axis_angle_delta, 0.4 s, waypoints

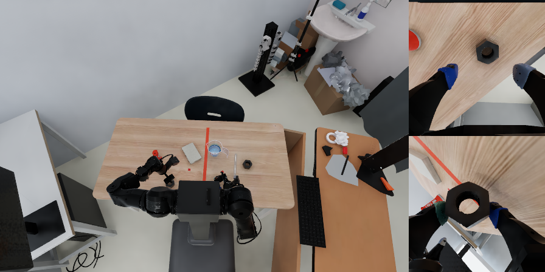R 193 -86 52, 42 60 -68, -70 -26 -66, 51. L 216 203 122, 2 -13 -99, -78 -62 6, 76. Camera -163 -38 1292, 47 3 -88, 2 -100 -2

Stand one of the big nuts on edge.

right position: 0.0 -2.0 0.3; rotation: 0.32 0.63 -0.71 16.2; gripper: 1.0
left position: 0.0 0.0 0.0; rotation: 0.28 0.51 -0.81 0.1; gripper: 7.7
